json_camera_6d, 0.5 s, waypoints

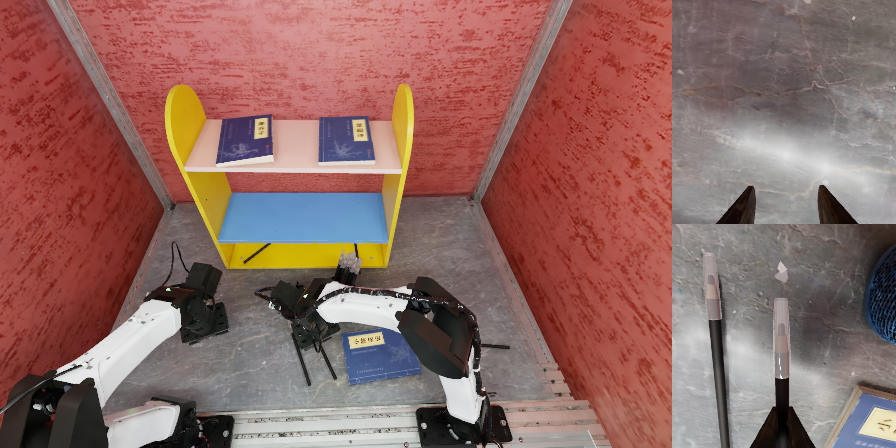R -50 290 817, -3 56 83, 90 -35 27, 7. L -312 267 806, -9 48 87, 93 -27 24, 41. Camera 855, 0 -66 -75
{"right": {"position": [-0.050, 0.290, 0.817], "rotation": [-0.442, -0.750, 0.492, 0.896, -0.349, 0.274], "gripper": 0.007}, "left": {"position": [-0.312, 0.267, 0.806], "rotation": [-0.353, -0.833, 0.425, 0.931, -0.271, 0.243], "gripper": 0.041}}

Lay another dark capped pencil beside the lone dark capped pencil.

{"right": {"position": [-0.061, 0.282, 0.833], "rotation": [-0.367, -0.810, 0.456, 0.928, -0.286, 0.239], "gripper": 0.000}, "left": {"position": [-0.312, 0.267, 0.806], "rotation": [-0.354, -0.833, 0.425, 0.931, -0.271, 0.244], "gripper": 0.042}}
